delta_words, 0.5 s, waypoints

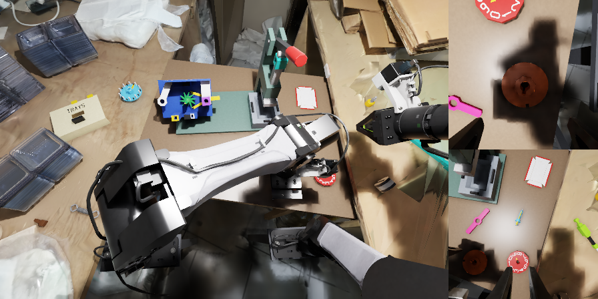R 333 374 230, -12 87 48, 97 0 23, 19. L 173 513 146, 26 96 -2, -3 -1 -100, 92. Camera 599, 1 91 41, 100 -1 0

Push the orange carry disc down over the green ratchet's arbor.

R left 4 up 1 tipaway 2 open 1 L right 4 down 2 near 1 tipaway 1 tipleft 1 open 1
